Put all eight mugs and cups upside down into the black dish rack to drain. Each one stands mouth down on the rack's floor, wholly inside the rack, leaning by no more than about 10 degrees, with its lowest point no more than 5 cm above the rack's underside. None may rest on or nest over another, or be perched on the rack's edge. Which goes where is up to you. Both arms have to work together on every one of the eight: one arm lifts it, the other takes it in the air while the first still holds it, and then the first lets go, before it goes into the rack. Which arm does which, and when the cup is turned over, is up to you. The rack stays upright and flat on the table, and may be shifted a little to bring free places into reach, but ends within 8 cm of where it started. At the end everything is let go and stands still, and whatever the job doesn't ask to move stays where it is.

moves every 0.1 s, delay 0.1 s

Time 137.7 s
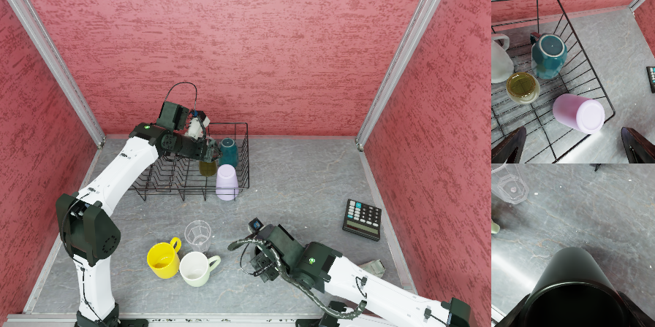C551 R523691328472583548576488564079 L477665398553574542583465458093

R492466528530478516490 L481467474484501477505
R490462528531477516490 L482466473484501477500
R486458527533476517490 L486467471484501477500
R484454526535475517490 L491468470484501477500
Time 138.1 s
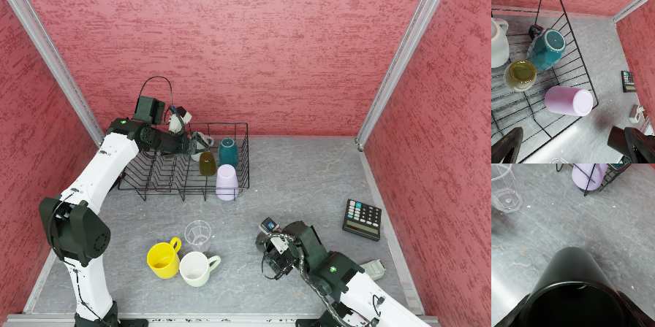C551 R528691335460571558569481570079 L469660395565568535576444467098

R474445528537474518490 L497472469484502477500
R466437530538474518490 L501476469484502478500
R466439523533478516490 L503480474488502483500
R462435522533480516490 L503479476489502484500
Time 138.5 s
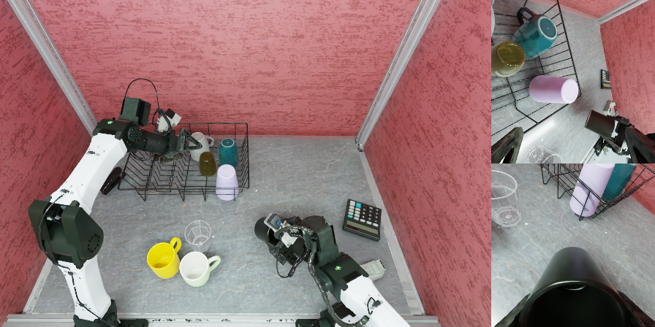C551 R527688343446557562560475576079 L466657391575560527566428477098

R461433522532482517490 L503477478491501483500
R462435523531483516490 L501476480492501484500
R462430524532484517490 L500476481492501483500
R470431517530487515490 L501475485495501487500
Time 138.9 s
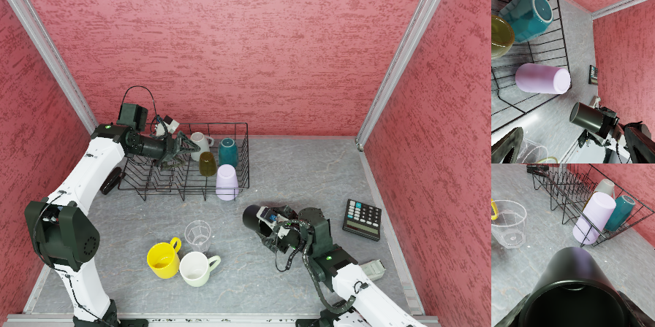C551 R520684349435545561553470579079 L466657387581554521557419486098

R477432511527490514490 L502477486497502490500
R473425513529489515490 L502476485496501489500
R475429511527490514490 L501477486497501490500
R472428514528488515490 L500478485496501489500
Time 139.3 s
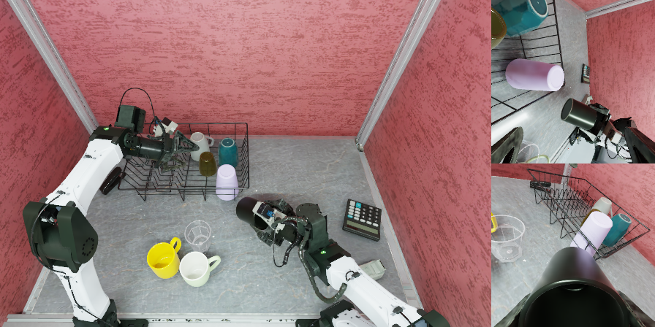C551 R515680354430537561551466579079 L466657386585550519552415491098

R469424516531487516490 L499477484494501487500
R472428512529488515490 L499478485495501488500
R469422514531487516490 L499478484494501487500
R476426506529489514490 L500477486497501489500
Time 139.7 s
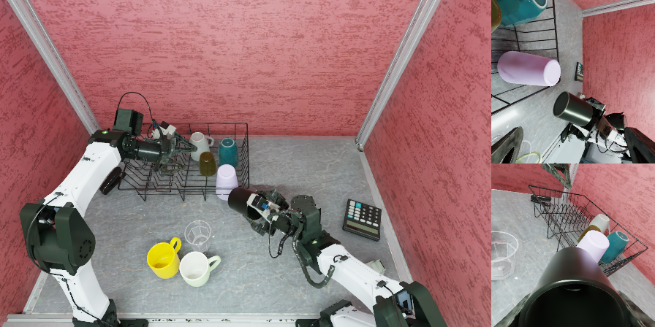C551 R510676359425528560549463579079 L466657384588545517546411497098

R474424508530488515490 L500476485496502488500
R471422510532488516490 L500476484495501486500
R475428507529489514490 L500476486496501488500
R474426507530488515490 L499477484495501488500
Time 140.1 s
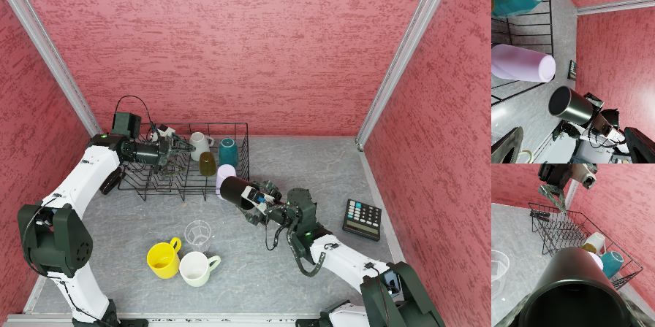C551 R504670365420518558547458578079 L466657382590539516540408503098

R476425504530488515490 L499475486495502487500
R479430501528490514490 L499477486496502489500
R484435497525491513490 L499478488497502491500
R484439495525491513490 L500478487497502490500
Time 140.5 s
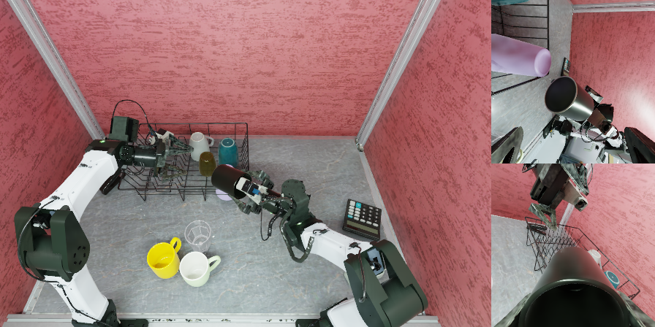C551 R499665369417508554545453576079 L465656381593534515533406508098

R482440499525490513490 L499478485496502489500
R482442500525491513490 L499479484495502488500
R484444497524491512490 L498477486496502489500
R487443494523492512490 L499477487497502490500
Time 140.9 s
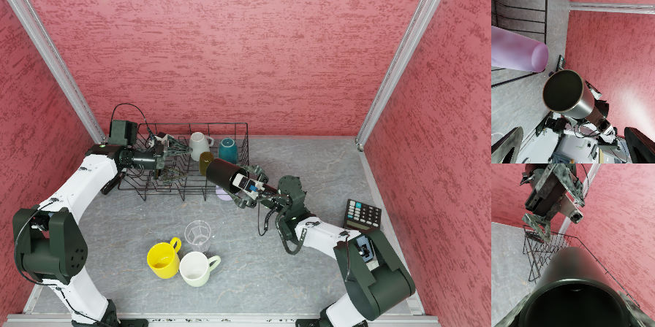C551 R495662373414501551544450575079 L465656379595529514528405513098

R489444491522493511490 L499477489499502491500
R491449491521493511490 L499477488499502491500
R491455491520494511490 L498478488498502491500
R491460492520494510490 L498478487497502491500
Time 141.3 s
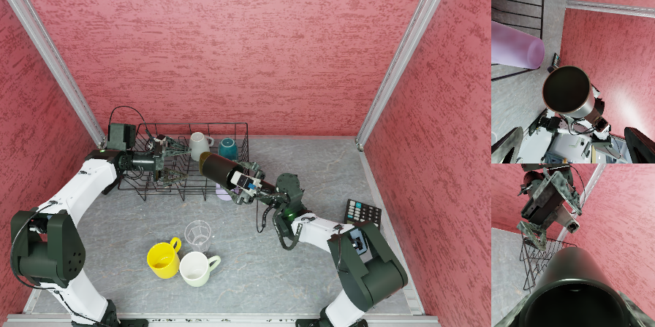C551 R493660374413496548543447573079 L466656379596525514523404517098

R492461492519494510490 L498478488498502491500
R494457490519495510490 L498479489499503493500
R495452489519495510490 L498479490500503494500
R496451488518496509490 L498479490501503495500
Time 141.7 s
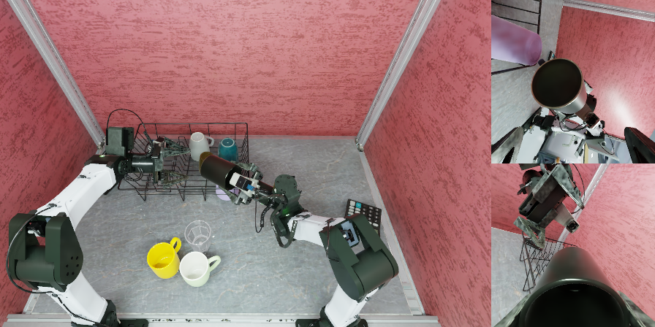C551 R491662375412494547543447573079 L465655378597521514518404520098

R496452488518496509490 L498480491501503496500
R496455488517496508490 L498482490501503496500
R496455488517496508490 L498482490501503496500
R497455488517496508490 L498482490501503496500
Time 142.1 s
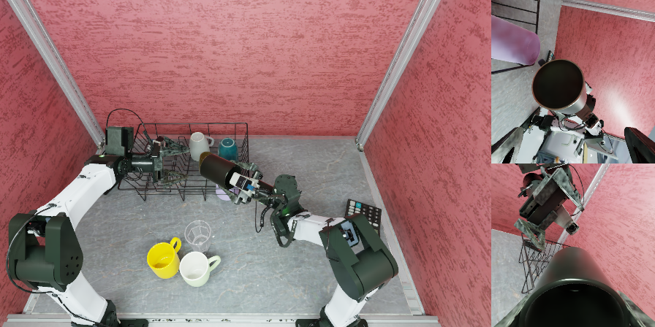C551 R491661375412493547543447573079 L465655378597520514518404520098

R497455488517496508490 L498482490501503496500
R497455488517496508490 L498482490501502496500
R497455488517496508490 L498483490501502496500
R497455488517496508490 L499485492501502497500
R497457489516497508490 L499488493501502498500
R499464490514498507490 L499490494
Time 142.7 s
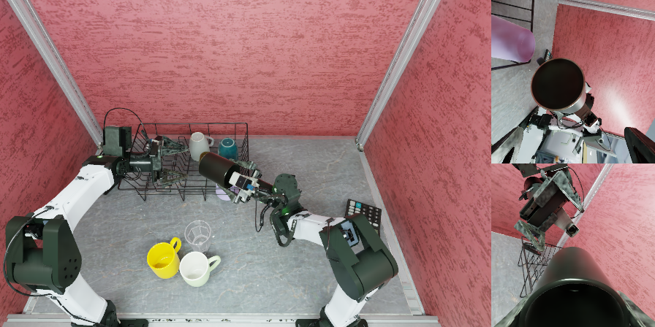C551 R490658374411490544542444572079 L465653377597519513516403519098

R501472492510499506490 L499490494
R503478494508500505490 L499490494
R503480495507500504490 L499490494
R503480496507500504490 L499490494
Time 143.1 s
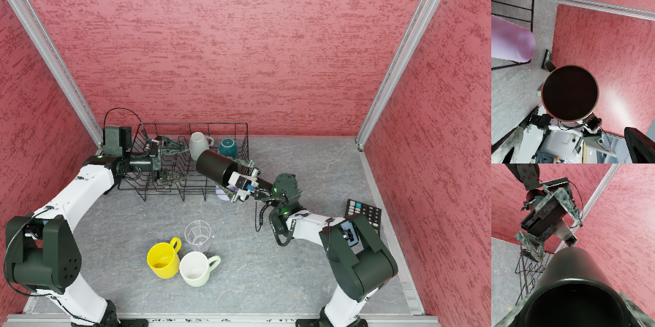C551 R489655373410486542542442570079 L465653377597519513516403519098

R503481496507500504490 L499490495
R503481496507500504490 L500491496
R504481496507501504490 L500492498
R504481496507501504490 L500494499
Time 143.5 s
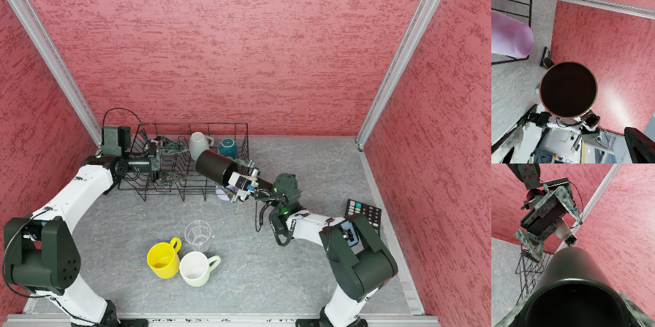C551 R489655373410486541542442570079 L465652376598518512515403520098

R504481497507501504490 L500495500
R504481497507501504490 L500495500
R504481497507501504490 L500495500
R504481497507501504490 L500495500
R503487498505501503490 L503498502500500499500
R502495499502500501490 L505502504499500498500
R501497500 L511506506498500497500
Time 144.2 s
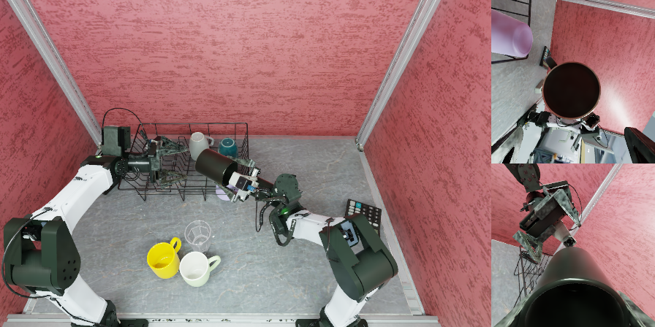C551 R489654373410484541542441569079 L465651376598517512515403520098

R501498500 L516512507496500496500
R502498500 L522514509495500497500
R502498500 L528513510496500498500
R502498501 L532513513
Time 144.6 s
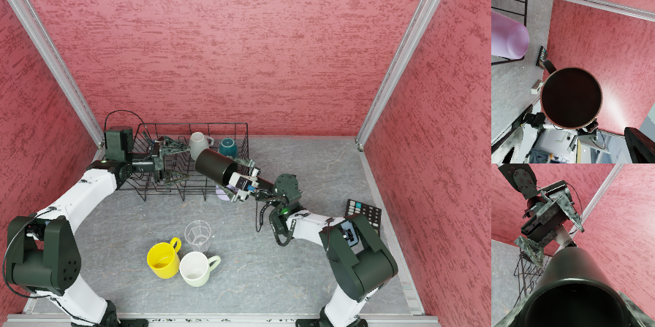C551 R489653373410484541542441569079 L468651377598514511511403521098

R502498501 L530518516496498500500
R502498501 L522521516496497501500
R502498501 L519520514496496501500
R502498501 L517517513497496501500
